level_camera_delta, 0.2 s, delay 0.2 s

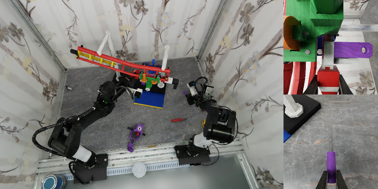R 303 896 514, -31 69 66, 91 0 42, 15. L -54 669 512, 68 -1 73, -1 100 2, 32. Camera 961, -2 86 51, 100 2 0

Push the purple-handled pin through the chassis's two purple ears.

R500500500500500500487 L500498504501499500484
